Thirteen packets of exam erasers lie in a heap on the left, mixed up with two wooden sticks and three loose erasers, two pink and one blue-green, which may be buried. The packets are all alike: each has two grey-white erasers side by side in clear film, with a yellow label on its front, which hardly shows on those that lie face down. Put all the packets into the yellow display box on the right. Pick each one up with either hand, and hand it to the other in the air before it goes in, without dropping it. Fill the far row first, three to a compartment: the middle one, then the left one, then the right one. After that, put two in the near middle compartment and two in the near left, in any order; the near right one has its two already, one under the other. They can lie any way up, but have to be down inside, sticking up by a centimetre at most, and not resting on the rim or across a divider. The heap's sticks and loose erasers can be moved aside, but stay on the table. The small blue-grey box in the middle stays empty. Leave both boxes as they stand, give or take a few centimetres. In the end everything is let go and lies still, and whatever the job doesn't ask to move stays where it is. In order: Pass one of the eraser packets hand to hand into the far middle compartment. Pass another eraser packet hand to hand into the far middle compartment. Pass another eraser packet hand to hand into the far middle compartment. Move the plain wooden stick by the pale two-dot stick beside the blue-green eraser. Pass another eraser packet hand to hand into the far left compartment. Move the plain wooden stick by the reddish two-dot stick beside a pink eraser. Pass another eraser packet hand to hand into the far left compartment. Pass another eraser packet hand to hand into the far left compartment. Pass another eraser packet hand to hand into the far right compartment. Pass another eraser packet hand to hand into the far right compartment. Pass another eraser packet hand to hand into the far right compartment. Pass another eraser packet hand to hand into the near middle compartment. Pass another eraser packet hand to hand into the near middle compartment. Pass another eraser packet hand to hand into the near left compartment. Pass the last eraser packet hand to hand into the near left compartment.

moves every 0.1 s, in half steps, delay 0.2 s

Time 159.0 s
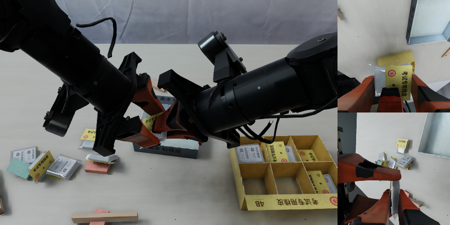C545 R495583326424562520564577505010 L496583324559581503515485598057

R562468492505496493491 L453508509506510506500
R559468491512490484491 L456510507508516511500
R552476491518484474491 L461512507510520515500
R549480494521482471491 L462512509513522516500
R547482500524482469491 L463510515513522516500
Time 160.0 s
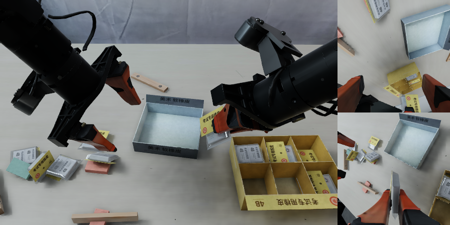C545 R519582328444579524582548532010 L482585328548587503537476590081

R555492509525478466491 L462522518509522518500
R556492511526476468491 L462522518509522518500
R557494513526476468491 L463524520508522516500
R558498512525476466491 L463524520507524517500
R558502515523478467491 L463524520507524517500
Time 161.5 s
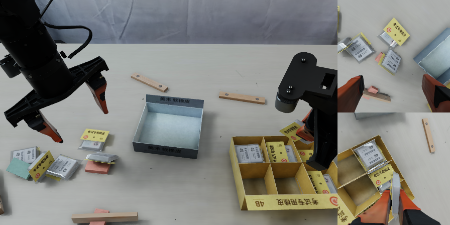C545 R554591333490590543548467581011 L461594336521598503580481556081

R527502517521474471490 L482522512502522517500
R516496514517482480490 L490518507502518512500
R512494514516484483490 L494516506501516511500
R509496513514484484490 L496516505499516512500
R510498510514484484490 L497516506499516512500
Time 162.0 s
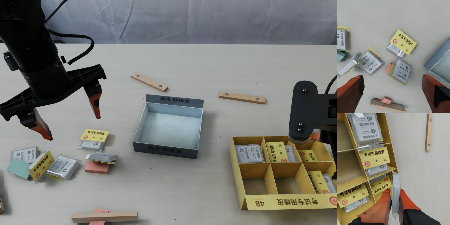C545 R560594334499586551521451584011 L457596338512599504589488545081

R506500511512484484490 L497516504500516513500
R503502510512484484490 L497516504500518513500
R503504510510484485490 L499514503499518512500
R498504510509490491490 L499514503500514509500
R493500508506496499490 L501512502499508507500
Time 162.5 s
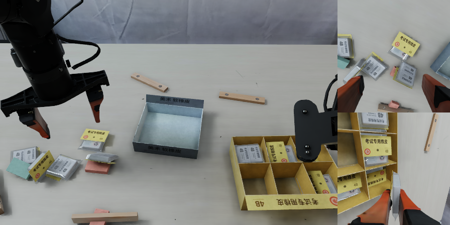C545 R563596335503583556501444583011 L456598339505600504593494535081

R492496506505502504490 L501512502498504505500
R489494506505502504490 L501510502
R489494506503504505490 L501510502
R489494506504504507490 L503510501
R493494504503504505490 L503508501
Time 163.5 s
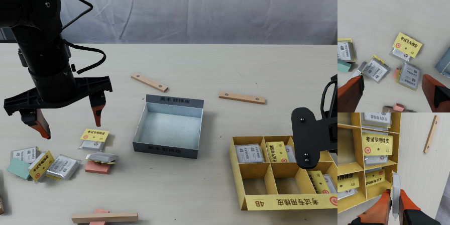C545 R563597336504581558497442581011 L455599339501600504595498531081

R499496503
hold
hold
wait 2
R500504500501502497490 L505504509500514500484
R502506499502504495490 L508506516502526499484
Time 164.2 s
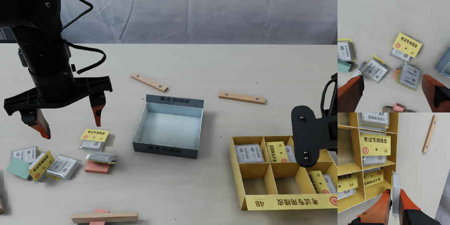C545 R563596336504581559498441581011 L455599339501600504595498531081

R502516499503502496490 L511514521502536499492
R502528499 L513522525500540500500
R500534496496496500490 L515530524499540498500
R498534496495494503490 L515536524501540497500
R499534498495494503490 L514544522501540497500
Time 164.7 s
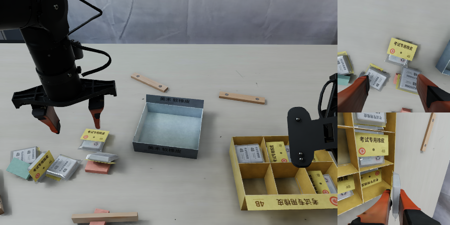C545 R563597337506579561498439579011 L456602342501600503599498512066

R502534499 L516548521503540496500
R504530498 L514546518503530496500
R504526498 L511542512504518495500
R504522498 L508536507503510496500
R504518495 L506526503
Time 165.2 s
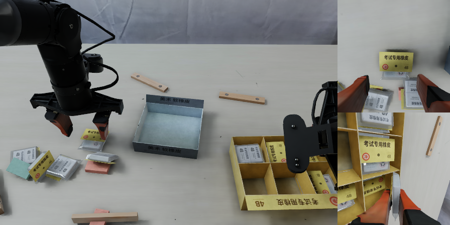C545 R562602338503580560497440580011 L458611346502600501599498485066

R503516494 L504524500
R503516494 L506522499
R504516495 L506522499
R503516496 L506522499
R503514496 L505522497
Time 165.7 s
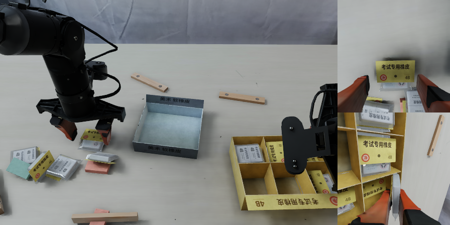C545 R562604339503580560497440580011 L458616347503600502598498482066

R503514496 L505520497
R503512496 L505514497
R503510494 L505510497
R503508494 L505506497
R503508494 L505506497
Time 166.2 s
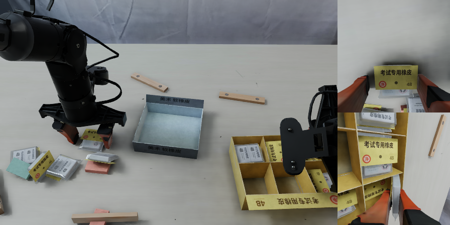C545 R562605339503580560497440580011 L458619348503600502598498482066

R503508494 L504504495
R503508494 L504504495
R503506494 L505504497
R503504496 L505502497
L504502498
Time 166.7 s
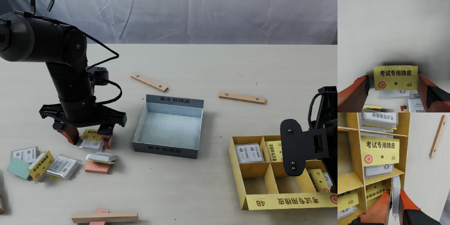C545 R562605339503580560497441580011 L458619347503600502598497482066

L503502496
L503502496
L503504496
R502500499502500499514 L504502498500500500460
R502498499502500499508 L503502496500500500460
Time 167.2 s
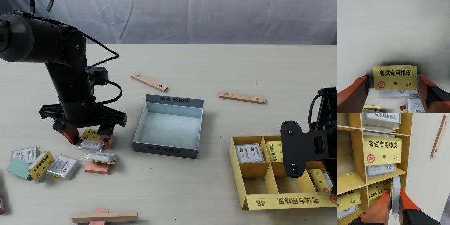C545 R562606338503581559497441581011 L458619347504600503598497482066

R500494496 L501502497498500501460
R500488491 L499502498498500501460
R501482488 L499502498498500501460
R500476487 L499502498498500501460
R499470485
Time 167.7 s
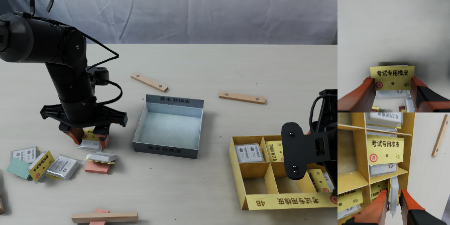C545 R562605337503581559497441581018 L459619347504600503598496482045

R498468483
R499468480
R500472482
R497476486
R496478488
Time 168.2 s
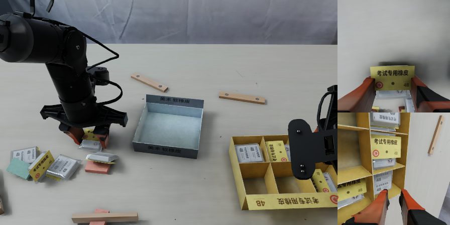C545 R563600334503580559497441580018 L459619347504600503598496482045

R495478491
R497478490
R495476491
R495480496
R495486498
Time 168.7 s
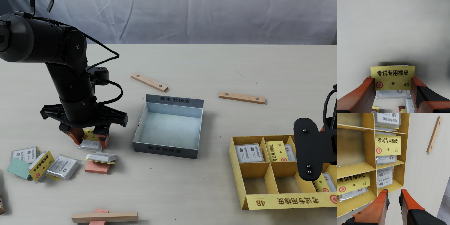C545 R563597332504581559497441581018 L459619347504600503598496482045

R495488503
R496488505
R496488505
R495488503
R496490502
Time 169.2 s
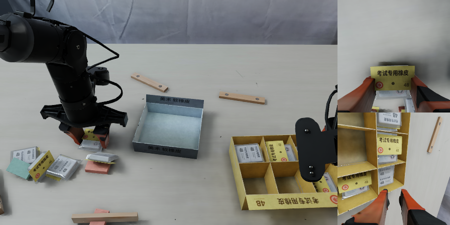C545 R563597331504581559497442581018 L459619347504600503598496482045

R498494501
hold
hold
hold
hold
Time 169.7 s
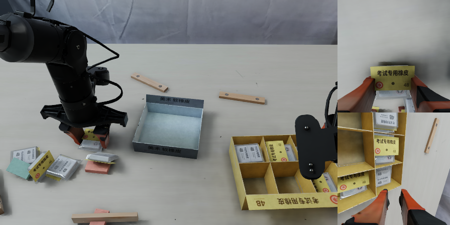C545 R563595331503580559497441580018 L459619347504600503598496482045

R479498500496510509522 L502472495499496498490
R458496497492518518522 L505444493498490496490
R448496496488528529510 L508436489498480492490
R447500494486532533500 L512430493502470487490
R446504492483534536500 L515432499505462484490
R445506491483536536500 L515436499504460482490
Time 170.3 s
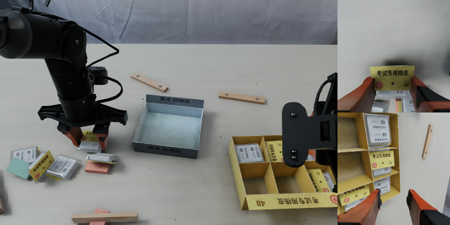C545 R556593332500582557509443582039 L460616345505600499599495488045

R443506492480536535500 L515440494501458481490
R443506492480536535500 L513444491500460482490
R442506492479534536500 L512446489498458483490
R440506493479534536500 L513448486498458483490
R440504493479532536500 L515450485498458483490
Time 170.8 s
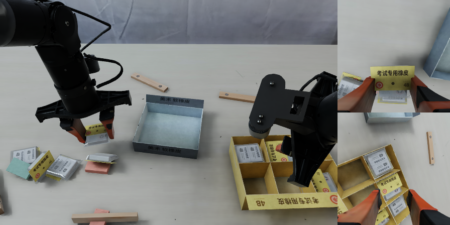C545 R544592331492587549541458581039 L465609342515599499598485514045

R439504492479532536500 L517450484498460483490
R437504493478530535500 L518452486497460481490
R437504493476530535500 L519452485495460482490
R438502494476530535500 L521454484495460482490
R440502493474530536500 L521456484495460482490
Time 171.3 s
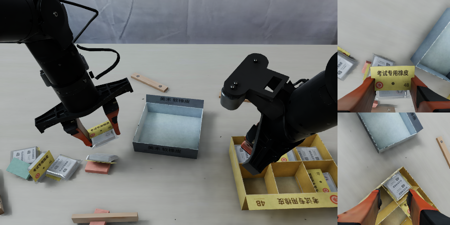C545 R531591330479589540566482573039 L470603337524597498589479540045

R440500493474530536500 L521458484495460482490
R440500493474528536500 L524458485495460482490
R442500492473528535500 L525458487495460482490
R443498494473528535500 L527458488494462480490
R445498495471526536500 L529458487494462480490
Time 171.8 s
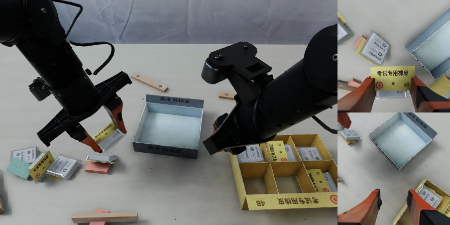C545 R519590329463587532580512559039 L474599332533594497573476564045

R447496494471526536500 L529460487494462480490
R450496495471524536500 L530460489492462481490
R451494497474522536500 L528460489492464481490
R453492498472522537500 L529460491492464481490
R458492497471522536500 L529462491491464480490
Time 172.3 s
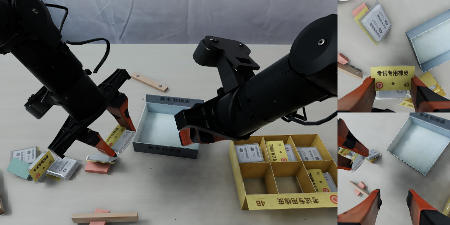C545 R508588327447581525582542538039 L481596328543590498552477583045

R462490497471520536500 L528462494490464481490
R468490499471520536500 L527460495490464481490
R470486500471518536500 L531456495490466481490
R471486497470518534500 L534454496491470482490
R484496495480512522500 L532454497496480488490
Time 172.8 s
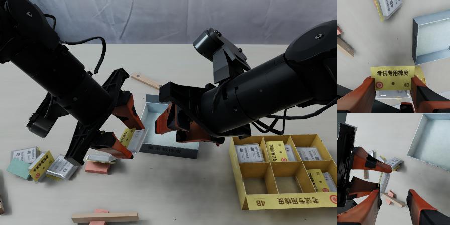C545 R498584327430568522572568517039 L487592325552585499528484594045

R495506496487506509500 L526456498502488492490
R504512498494502501500 L522458502506494494490
R505516497 L517456507509496495490
R505516497 L516456509509496495490
R505516497 L515460508510496497490
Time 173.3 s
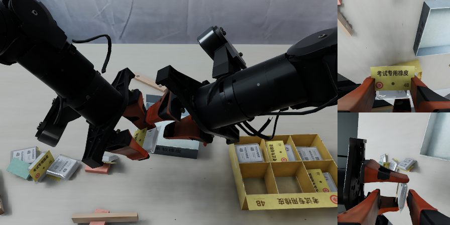C545 R495581327424561521563577506039 L493589323556583498518490598045

R505512497 L513460507510498497490
R504508498 L510462506510498497490
R502504499 L505466509510498497490
L500468509510498497490
L500470509510498497490
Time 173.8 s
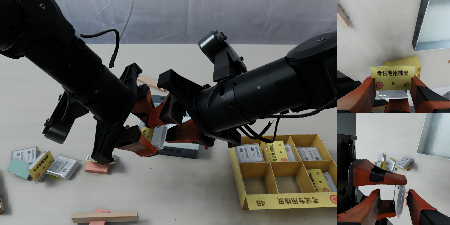C545 R495583327424562520564577504039 L496587323556583499517490598045

L500470509510498497490
L500470509511498494490
L499476507509500495490
L498486505
L498492505
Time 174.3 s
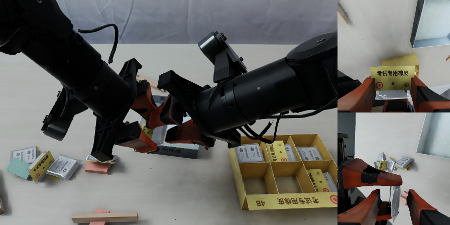C545 R495583327424562520564577504039 L496584323557582501517487598045

L500496504
L500498504
hold
hold
hold
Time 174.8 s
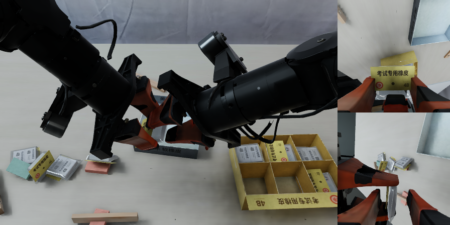C545 R495583327424562520564577504039 L496583323557582502517485597045

R500500500500500500460
R500500500500500500460
R500500500500500500476
R503502501500500500492
R502502499502498499493
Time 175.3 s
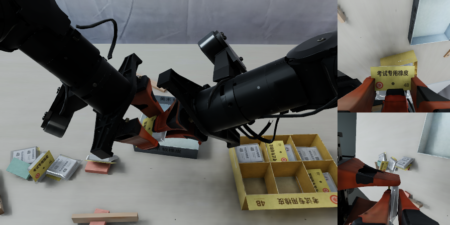C545 R495583327424561520563577503008 L496583323558582502517485597045

R502502499502498499494
R502502499502498499494
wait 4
L497502499498498501538
L496502500498498501538
R523492497 L466504504501500506530
R546476498 L440506502503502510510
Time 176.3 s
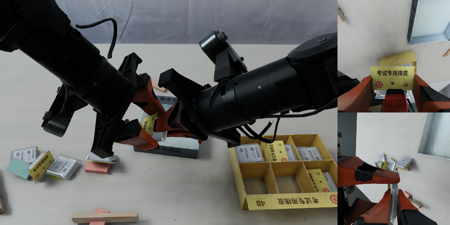C545 R496583327424562520564577505007 L496583324558582503517485597061

R542474498496504502493 L445508500503504510500
R552474500497502499493 L446514492503506514500
R564478502500500496493 L442518490504506520500
R580482505500498491493 L435520489506506524500
R558484503499498494493 L450518491503506519500
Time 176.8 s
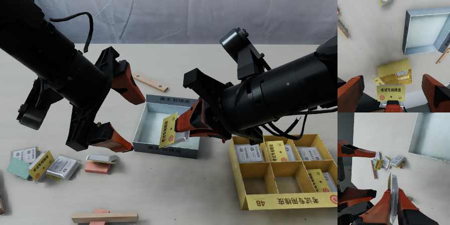C545 R505582326425563519566575506008 L486583327554584507516482597081

R559490505498498492493 L449518489501506520500
R565490511500498491493 L444520489502506521500
R577490518502498490493 L433524488503506523500
R559490516502500492493 L447522490503506519500
R559496516500500491493 L447522490503506519500
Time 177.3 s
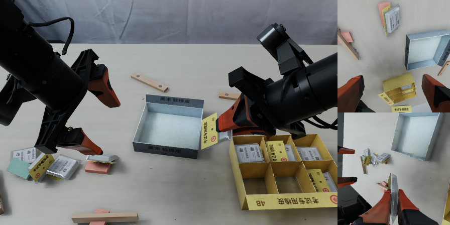C545 R520583327430569516571570508008 L475585327542590510520480596081

R564502518499500489493 L442522490504508520500
R577506522497498486493 L434524490504508525500
R560504518497500490493 L448522491504506520500
R560508518496500488493 L450522491504506520500
R565512520495500487493 L448524491504506520500
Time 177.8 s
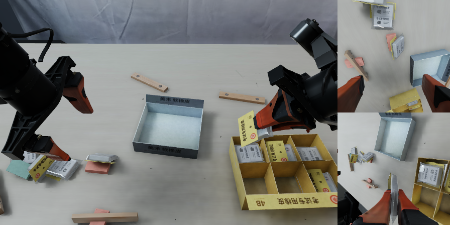C545 R535584330436575514576564511008 L463589326530595512526480595081

R576516523494502485493 L443526494506508524500
R558512519494502489493 L455520497506506520500
R556516520492502486493 L461520498506508520500
R557518522492502484493 L462520497506508520500
R560520523491504482493 L464520496504506520500
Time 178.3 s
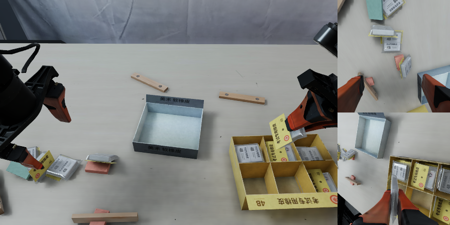C545 R549589332443581510582556510008 L453592325518597514531481593081

R553518519492506484493 L469518496504506520500
R535508515493508490493 L480514497503504514500
R525508514493508490493 L485512497504504512500
R518510513493508490493 L491512496504504512500
R518510513492508489493 L495512496502506512500
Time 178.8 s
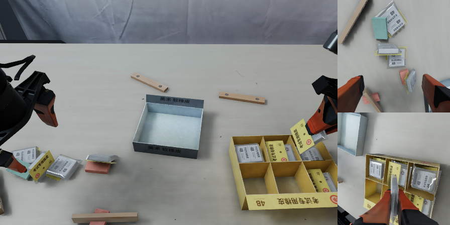C545 R559593334452587504587548509008 L446595326508598517535481592081

R514508513493508490493 L497512495502506512500
R512506514494508492493 L497512495501506511500
R508506514494508492493 L497514495501504511500
R507506512494508492493 L497512495503504510500
R507506512494508492493 L497514495503504510500
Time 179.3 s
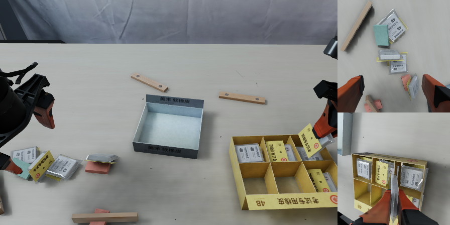C545 R563597335458591500590542506008 L444596326501598519538482591081

R504502512497506495493 L500512496501506506500
R498496510499506498493 L502508495500504504500
R496494509500506500493 L504506495
R494492510500506500493 L503506494
R494492510500506500493 L504506495
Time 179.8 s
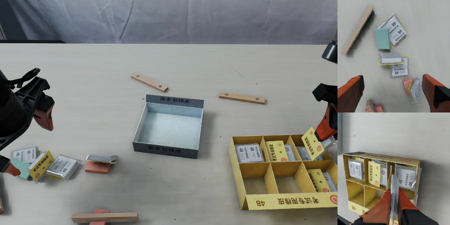C545 R565599335461592497592539505008 L443597326498598520539482590081

R494492510500506500493 L503506494
R496494509 L503506496
R498496505 L501504497
R499498503
hold
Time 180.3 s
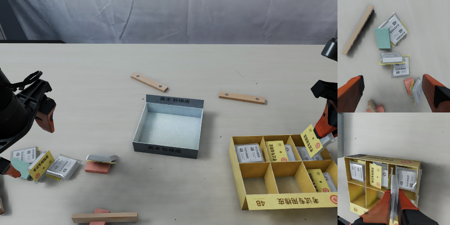C545 R565598336461592498592539503008 L443597325497598520540483590081

hold
L520518512490498507485
R501500502 L542534523482496514485
L536530521484496513492
R501504502 L526542515484494513500
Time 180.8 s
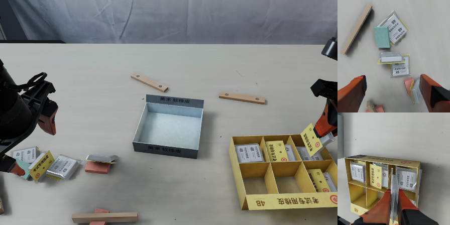C545 R565598336461592498592539502008 L445599326496598518541485590070

R503506501 L518552513485494515500
R504506503 L515552510487494514500
R501516502 L506548508490496510500
R499524503 L501540506492498506500
R499528503 L499534507496498505500
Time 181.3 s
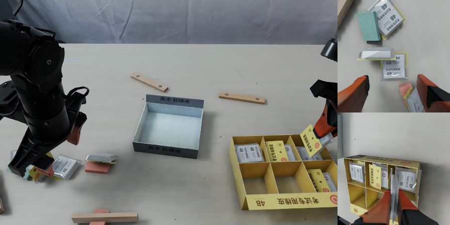C545 R565599336461592498592539502008 L451609330486599509539497592066

R499524503 L500526509
R496520502 L500522509
R495522503 L498520505
R495524503 L497520504
R494528501 L496522500
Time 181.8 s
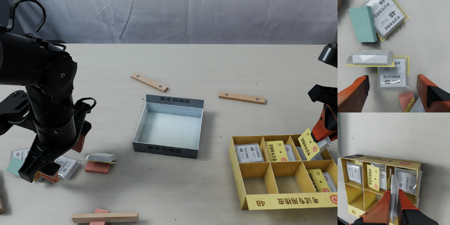C545 R564601336461592497592539502008 L451615331484598507539500592066

R492530502 L495524498
R492532502 L495522498
R494532501 L495516498
R497522499 L495510498
R500508500 L495506498
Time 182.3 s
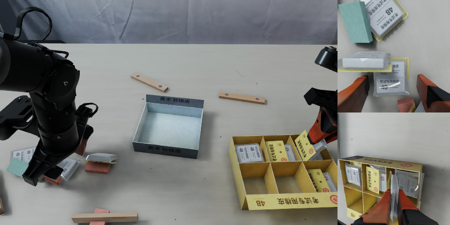C545 R563603336461592497592539502008 L451618331484598507539499592066

R501504502 L494506497
R501504502 L495504498
R500504500 L495502498
hold
hold
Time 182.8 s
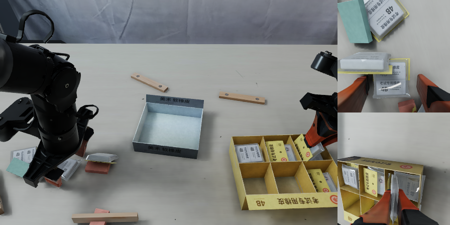C545 R563605336461592497592539502008 L451619331484598507539500592066

hold
hold
hold
R501498502500500500514 L499500498500500500460
R501496502500500500511 L499500498500500500460
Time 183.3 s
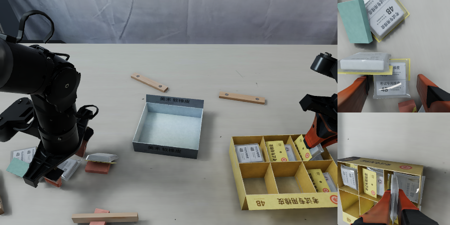C545 R563605336461592498592539502008 L451619331484598507539500592066

R507484501500500500507 L500500500500500500460
R512470501 L500502500500500500464
R516460500504502498500 L500500500500500500465
R518456500505502497500 L500500500500500500466
R518460500506504494500 L500500500500500500466
